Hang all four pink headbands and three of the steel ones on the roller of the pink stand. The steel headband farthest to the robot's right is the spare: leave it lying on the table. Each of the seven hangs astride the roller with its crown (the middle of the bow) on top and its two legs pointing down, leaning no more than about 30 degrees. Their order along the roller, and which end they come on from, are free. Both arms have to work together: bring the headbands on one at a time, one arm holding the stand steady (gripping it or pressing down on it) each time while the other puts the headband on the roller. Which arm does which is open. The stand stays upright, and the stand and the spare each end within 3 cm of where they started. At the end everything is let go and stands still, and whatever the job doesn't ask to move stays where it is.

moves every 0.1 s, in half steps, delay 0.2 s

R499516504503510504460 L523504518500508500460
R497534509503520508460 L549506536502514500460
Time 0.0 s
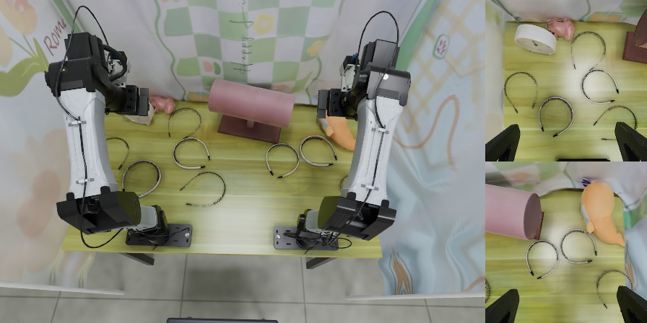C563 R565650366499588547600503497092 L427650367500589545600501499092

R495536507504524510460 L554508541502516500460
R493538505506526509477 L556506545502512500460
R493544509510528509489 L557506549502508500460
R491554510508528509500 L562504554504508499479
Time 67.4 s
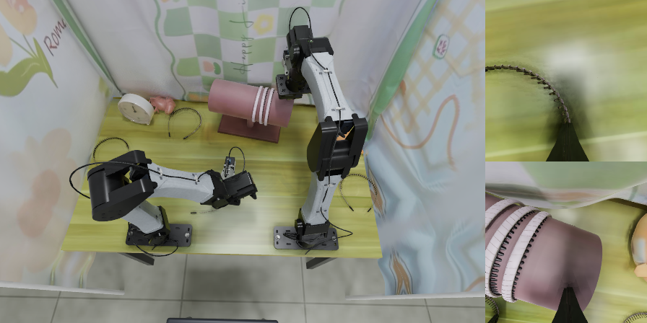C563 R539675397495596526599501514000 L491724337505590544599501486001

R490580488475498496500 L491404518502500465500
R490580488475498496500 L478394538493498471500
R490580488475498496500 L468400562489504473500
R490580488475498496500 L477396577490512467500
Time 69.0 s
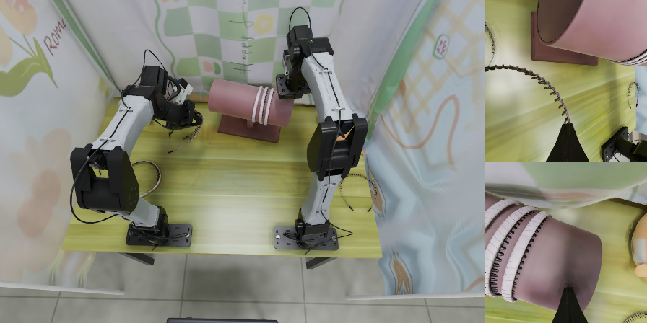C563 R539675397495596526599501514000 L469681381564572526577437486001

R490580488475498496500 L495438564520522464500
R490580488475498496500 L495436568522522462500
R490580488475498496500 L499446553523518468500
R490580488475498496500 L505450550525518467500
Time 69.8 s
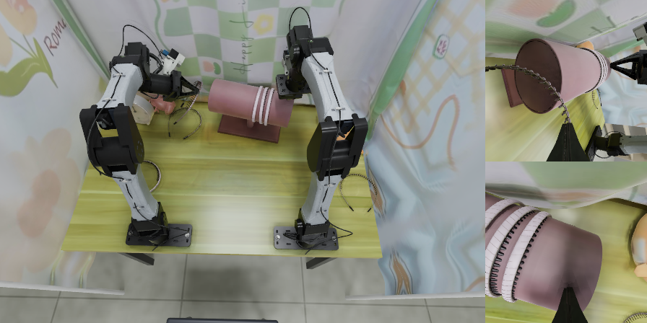C563 R539675397495596526599501514000 L468670402588542521547418468001

R490580488475498496500 L549466524538522461500
R490580488475498496500 L552474505529518471500
R490580488475498496500 L557492480508514476500
R490580488475498496500 L550502473495510485500
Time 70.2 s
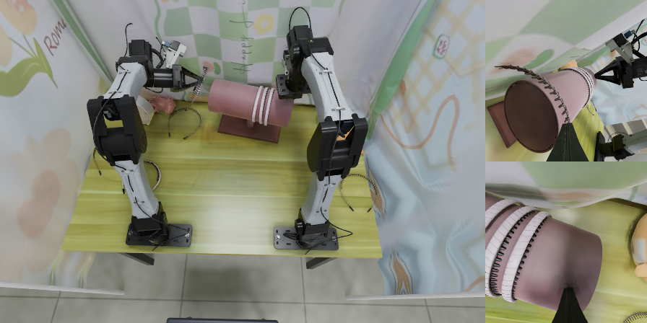C563 R539675397495596526599501514000 L473668410596522520529422444001

R490580488475498496500 L538496471488506490500
R490580488475498496500 L528482473493504493500
R490580488475498496500 L522478476
R490580488475498496500 L520478476
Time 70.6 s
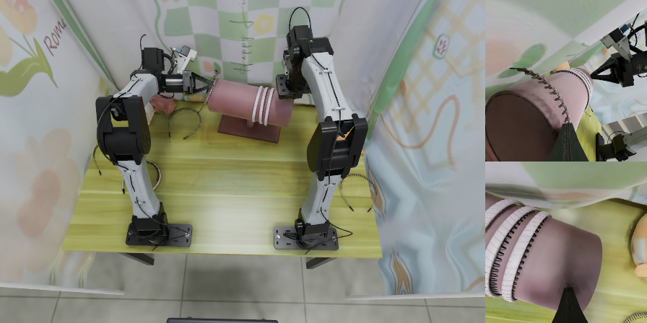C563 R539675397495596526599501514000 L480673409597517515522419445001

R490580488475498496500 L521480478
R490580488475498496500 L519484479
R490580488475498496500 L519486481
R490580488475498496500 L513486483
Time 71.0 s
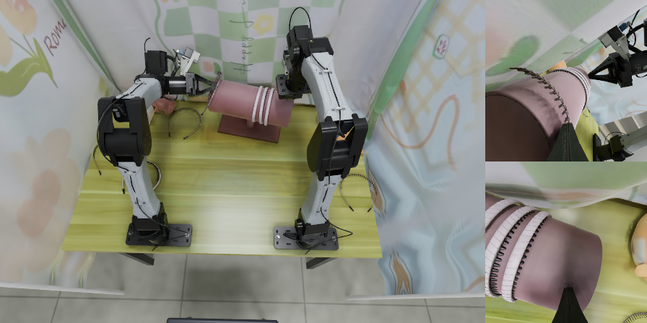C563 R539675397495596526599501514000 L482673408598515514520418446001

R490580488475498496500 L510484486
R490580488475498496500 L506484489
R490580488475498496500 L504482489507498503500
R490580488475498496500 L504482489507498503500
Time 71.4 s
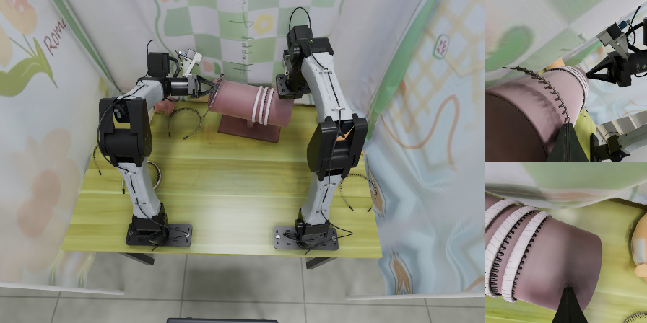C563 R539675397495596526599501514000 L483673407598514513519417447001

R490580488475498496500 L504482489507498503500
R490580488475498496500 L505482491507498503500
R490580488475498496500 L503484495
R490580488475498496500 L502490498
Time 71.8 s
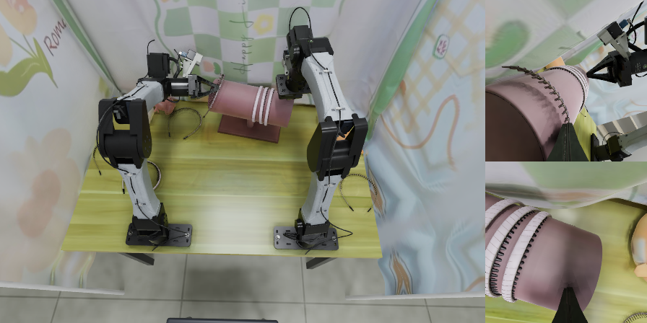C563 R539675397495596526599501514000 L484672406598515514521418446001

R490580488475498496500
R490580488475498496500
R490580488475498496500
R490580488475498496500
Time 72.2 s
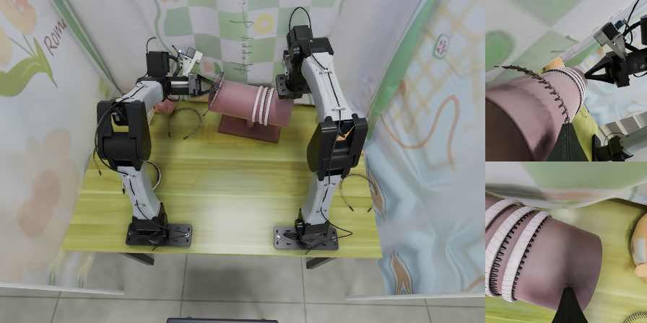C563 R539675397495596526599501514000 L484671406598516515522419445001

R490580488475498496500
R490580488475498496500 L519502495498500500500
R490580488475498496500 L541502489
R490580488475498496500 L558500484491500506500
R490580488475498496500 L562498483486500511500
R490580488475498496500 L561496491489498520500
R490580488475498496500 L560492498495496527500
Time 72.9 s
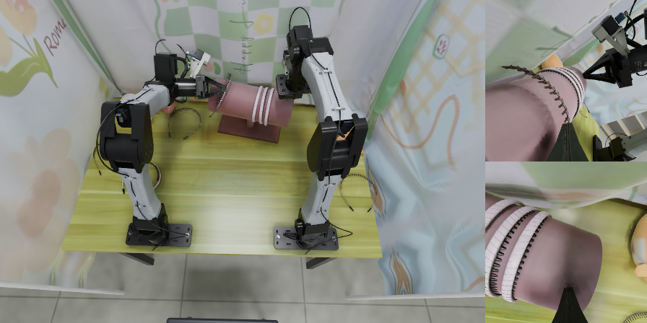C563 R539675397495596526599501514000 L493672403598518512522419445001

R490580488475498496500 L563484510503496528500
R488580488475498496500 L576482507504502526500
R486580488475498498500 L563482501507506515500
R480582491475496498500 L534492508507504507500
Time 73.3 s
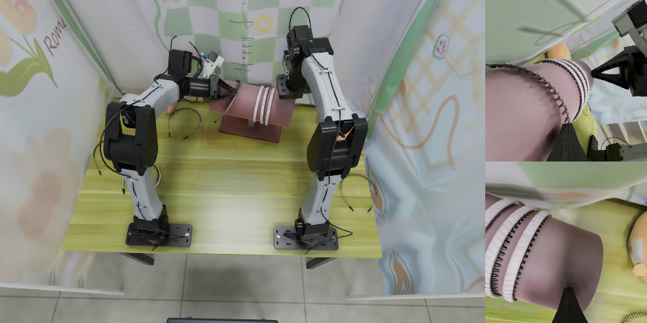C563 R540675397497597526599500514000 L502672401594533512535418454001

R485580493477498498500 L505506515503498504515
R486578492477498498500 L495506519501498504515
R486578492477498498500 L497506517500498502510
R486578492477498498500 L497504517
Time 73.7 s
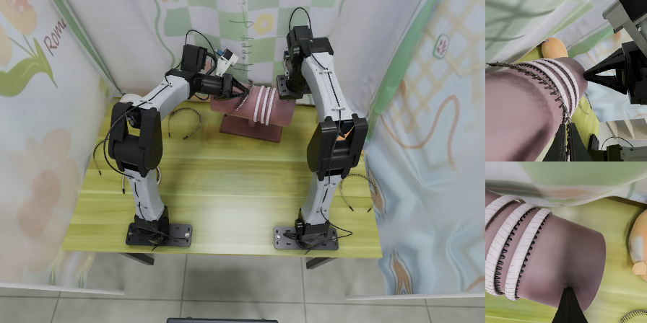C563 R540675397497597525599500514000 L508671399593536510536420452015

R485578493477498498500 L496506515
R485578493477498498500 L496506513
R486578492477498498500 L499506508505496515508
R486578492477498498500 L503504504507492529508
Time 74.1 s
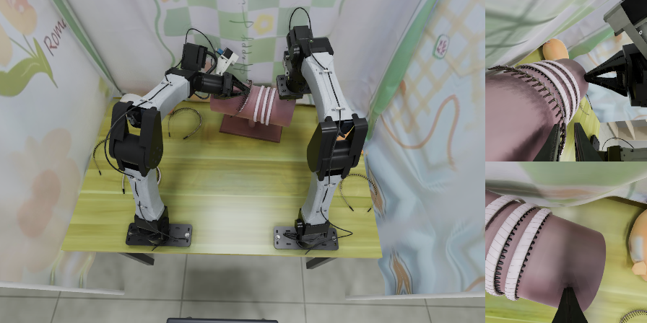C563 R540675397497597525599500514000 L508671401593536510536420451015

R486578492477498498500 L507500503515490538500
R485578493477498498500 L509500503520490543500
R485578493477498498500 L508500499518492544500
R486578492477498498500 L502496502520490543500
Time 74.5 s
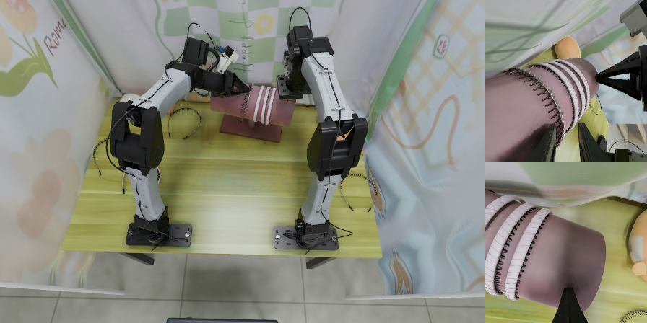C563 R540675397497597525599500514000 L507672401585550515551428453023

R486578492477498498500 L491494508518492535500
R485578493477498498500 L483496507515492530500
R485578493477498498500 L471496509509494519500
R486578492477498498500 L465496508506498511500
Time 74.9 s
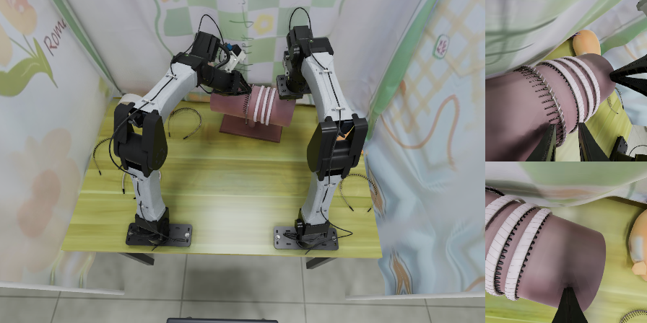C563 R540675397497597525599500514000 L507671402574564521565442450023

R486578492477498498500 L467462498505500505500
R486578492477498498500 L470430493
R485578493477498498500 L483436495506500501500
R485578493477498498500 L494458499508500499500
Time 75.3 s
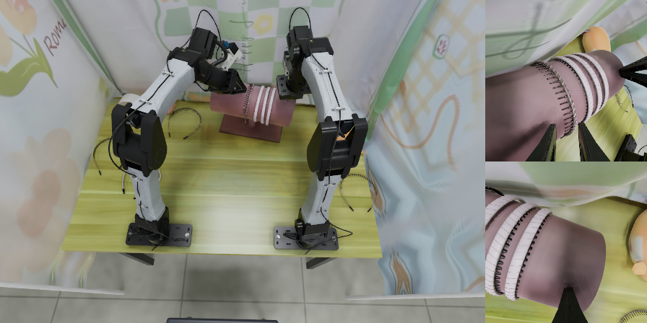C563 R540675397497597525599500514000 L502668401570568521568446451023

R486578492477498498500 L495486495
R486578492477498498500 L497494492
R485578493477498498500 L497494492
R485578493477498498500 L496494490
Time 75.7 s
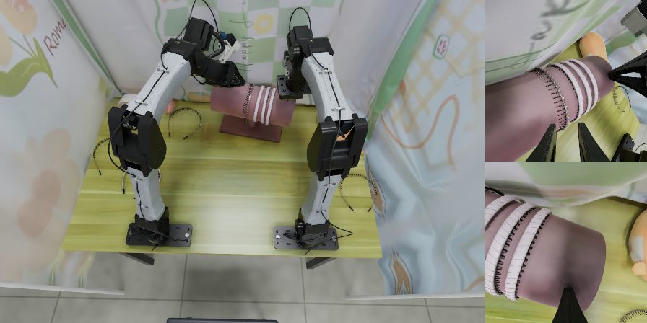C563 R540675397497597525599500514000 L502664402570567523567447449023

R486578492477498498500 L495494493
R485578493477498498500 L497494492
R485578493477498498500 L497494492
R486578492477498498500 L497494492
R486578492477498498500 L497496494
R486578492477498498500 L497500496
R485578493477498498500 L500506498
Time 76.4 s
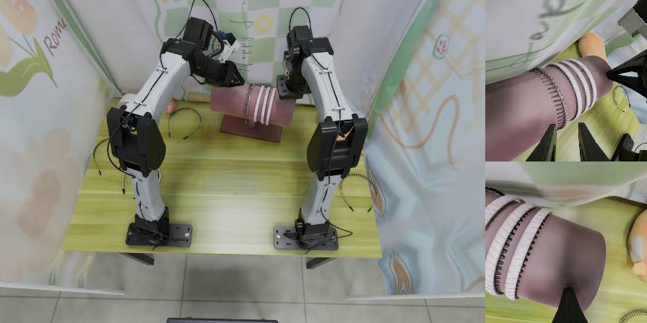C563 R540675397497597525599500514000 L501662402571566524567447448023

R486578492477498498500 L500508498
R486578492477498498500 L500506500
R485578493477498498500
R485578493477498498500
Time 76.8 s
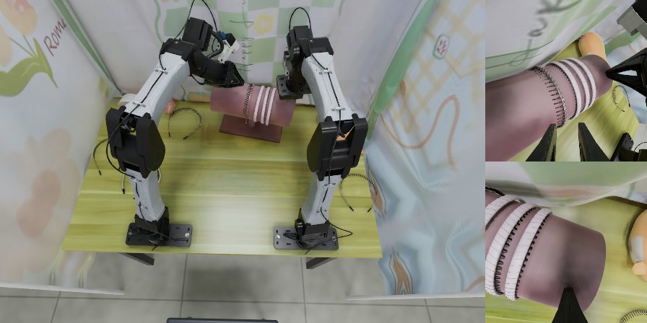C563 R540675397497597525599500514000 L501663401570567524568447449023

R485578493477498498500
R486578492477498498500 L475498486493488497500
R486578492477498498500 L450498470489476494500
R485578493477498498500 L451492472491476493500
R485578493477498498500 L444484479490472491507
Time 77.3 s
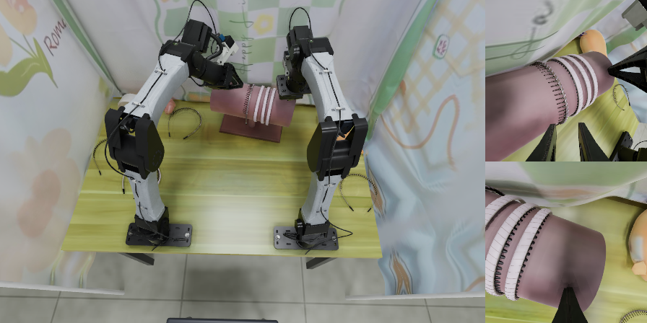C563 R540675397497597525599500514000 L498665398569568524570445454023

R486578492477498498500 L436492485488466492507
R485578493477498498500 L450502492489474494500
R485578493477498498500 L445504501489470494500
R486578492477498498500 L439508509491466493500
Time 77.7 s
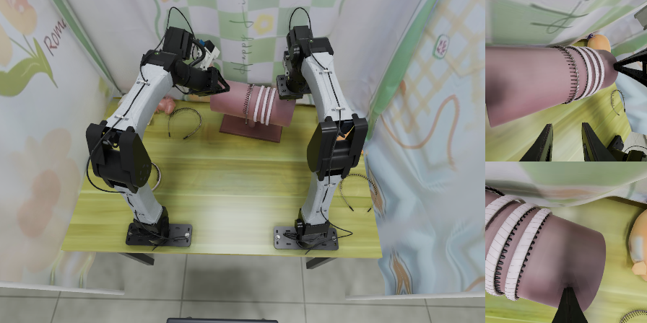C563 R540675397497597525599500514000 L487663395567567532574441468029

R486578492477498498500 L449510509491472495500
R485578493477498498500 L444510516491468497500
R485578493477498498500 L441516522491466497500
R485578493477498498500 L449516521494470499500
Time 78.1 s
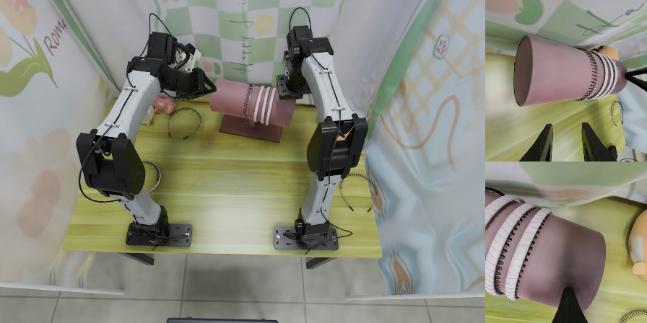C563 R540675397497597525599500514000 L478664395563568538577438482029

R486578492477498498500 L446522528492468499500
R486578492477498498500 L443526532492466501500
R485578493477498498500 L448524529494470501500
R485578493477498498500 L449534535492466503500
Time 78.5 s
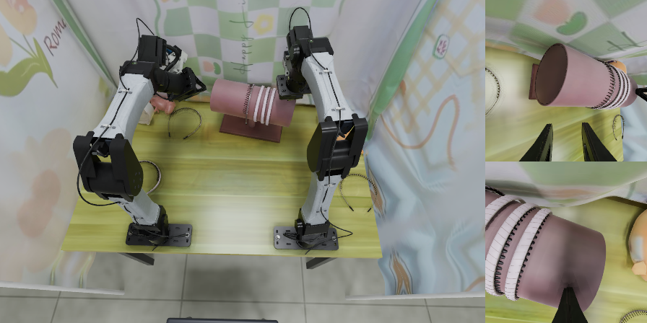C563 R540675397497597525599500514000 L468667399556569546578438498029

R486578492477498498500 L448542541490462504500
R486578492477498498500 L457540536490468504500
R486578492477498498500 L454556540487464504500
R485578493477498498500 L453574547485462505500
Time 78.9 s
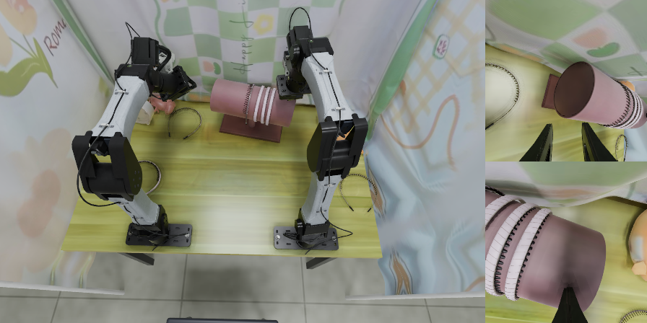C563 R540675397497597525599500514000 L460669404546570554579439512029

R486578492477498498500 L464570539485468505500
R486578492477498498500 L468582536483464505500
R486578492477498498500 L469586542483460507500
R486578492477498498500 L477576532485468507500
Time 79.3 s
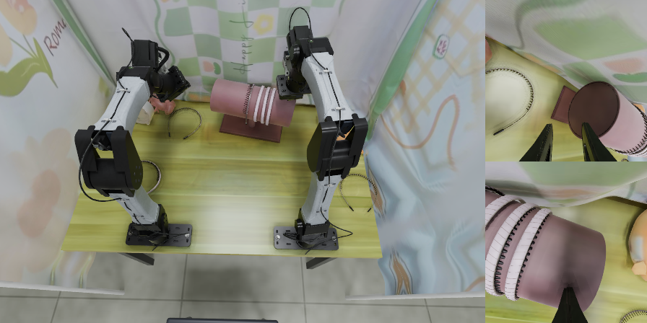C563 R540675397497597525599500514000 L455676409536573558577442526029

R486578492477498498500 L482590527481466507500
R485578493477498498500 L493594530483464509500
R485578493477498498500 L500584526485470507500
R486578492477498498500 L505596517481468507500
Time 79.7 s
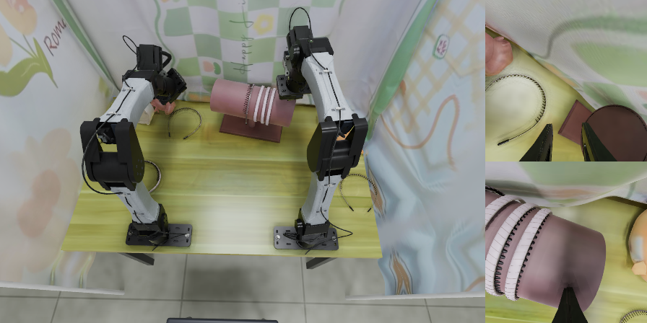C563 R540675397497597525599500514000 L451684414524576560573445541029

R485578493477498498500 L507596515483466509500
R486578492477498498500 L513596514485468509500
R486578492477498498500 L514592508485470509500
R486578492477498498500 L511580504487474506500
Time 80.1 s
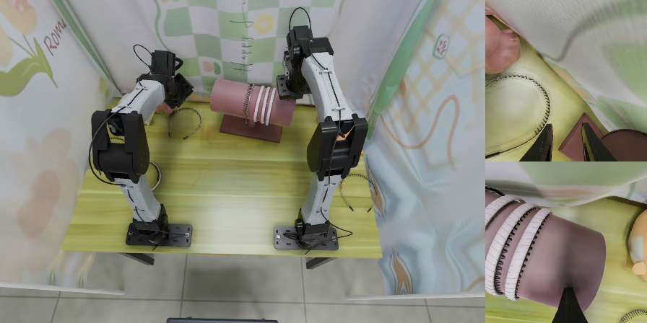C563 R540675397497597525599500514000 L453696416513581557568451554029

R486578492477498498500 L511568502489478506500
R486578492477498498500 L509560503491482506500
R485578493477498498500 L509556503491484506500
R486578492477498498500 L508554501491488506500
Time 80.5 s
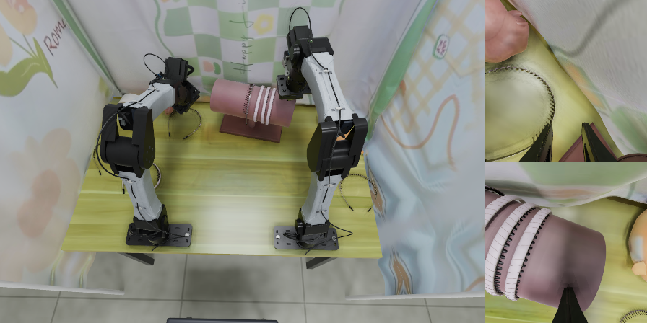C563 R540675397497597525599500514000 L455703416506583555563454563029

R486578492477498498500 L508552501493490505500
R485578493477498498500 L511548502493490505500
R485578493477498498500 L510548500493490505500
R486578492477498498500 L510548500493492505500
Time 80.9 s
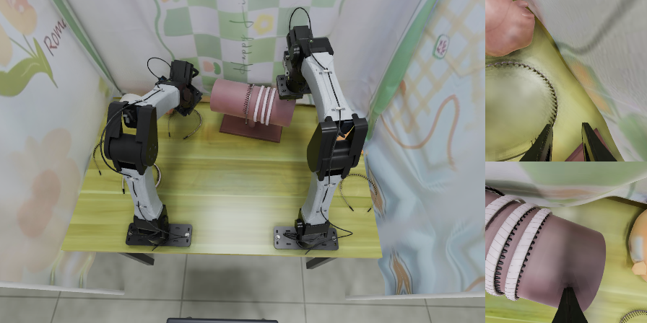C563 R540675397497597525599500514000 L455706416502584554560456567029

R486578492477498498500 L506540501494494503500
R486578492477498498500 L504534501494496503500
R486578492477498498500 L504532501494498503500
R485578493477498498500 L504532501494498503500
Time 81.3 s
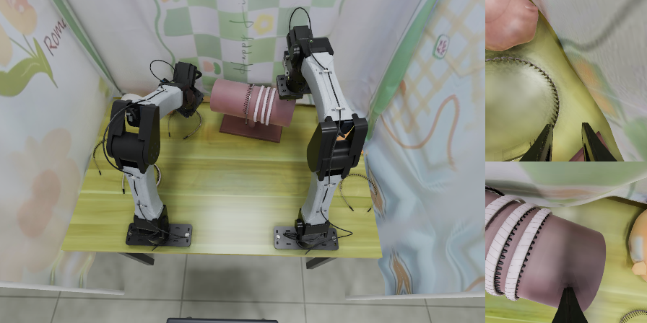C563 R540675397497597525599500514000 L456708416500585553559457569029

R485578493477498498500 L504532501494498503500
R486578492477498498500 L504532501495498505500
R486578492477498498500 L506524501
R485578493477498498500 L505510503
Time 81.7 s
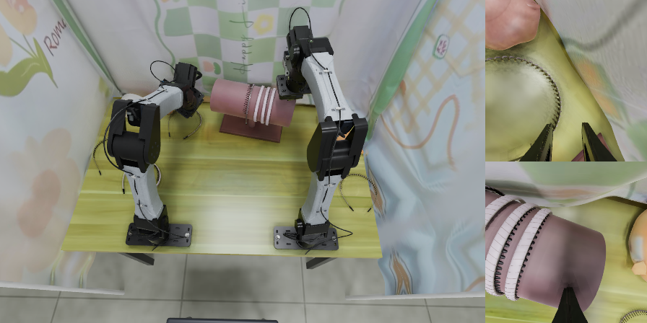C563 R540675397497597525599500514000 L456711416499586551558459570029

R485578493477498498500 L503500504
R486578492477498498500 L499498504
R486578492477498498500
R486578492477498498500
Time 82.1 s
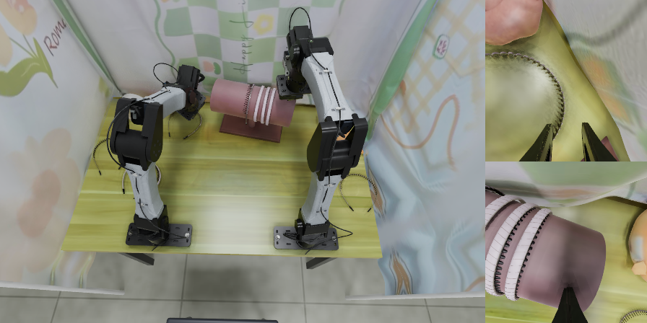C563 R540675397497597525599500514000 L457712416498586551559460570029

R486578492477498498500
R486578492477498498500 L501496504
R486578492477498498500 L501496504
R486578492477498498500 L503496504
R486578492477498498500 L503496504
R485578493477498498500 L501496504
R485578493477498498500 L501496504
R486578492477498498500 L503496504
R486578492477498498500
R486578492477498498500
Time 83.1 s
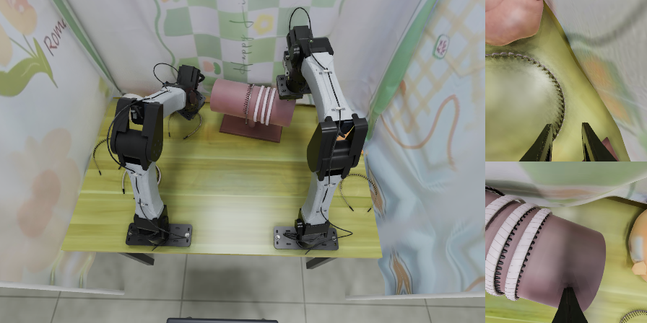C563 R540675397497597525599500514000 L457712416498586551559460570029

R486578492477498498500
R485578493477498498500
R486578492477498498500 L497518521494500501500
R486578492477498498500 L493536542490500502500
R485578493477498498500 L493550530486500502500
R486578492477498498500 L493554505486500502500
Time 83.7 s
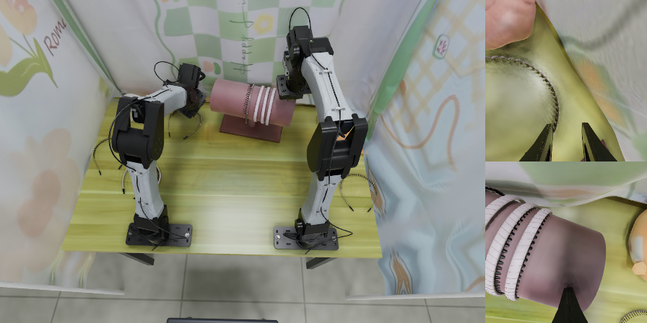C563 R540675397497597525599500514000 L458713421498586551559460570029

R485578493477498498500 L491540493488502502500
R486578492477498498500 L491528495490502500500
R486578492477498498500 L491524495492502499500
R485578493477498498500 L491522493494502499500
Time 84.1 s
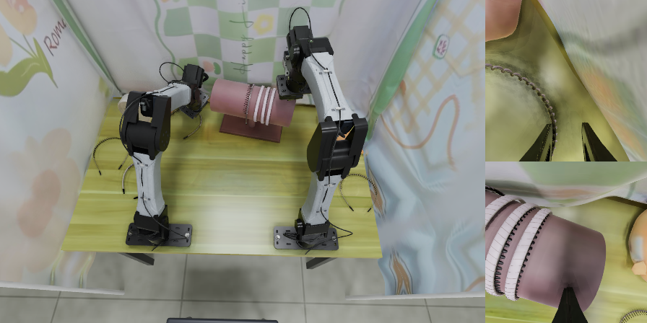C563 R540675397497597525599500514000 L458721422497589546559465572029

R485578493477498498500 L490516491494502499485
R486578492477498498500 L491514493496502499485
R486578492477498498500 L480510479485502509492
R485578493477498498500 L470506467474500517500
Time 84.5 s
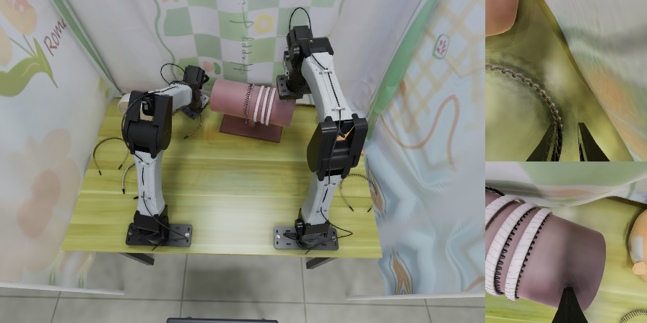C563 R540675397497597525599500514000 L458722422497589545559466573015

R486578492477498498500 L461504460470502523500
R485578493477498498500 L456500467472502527500
R486578492477498498500 L453502463473502529500
R486578492477498498500 L453506461471502529500
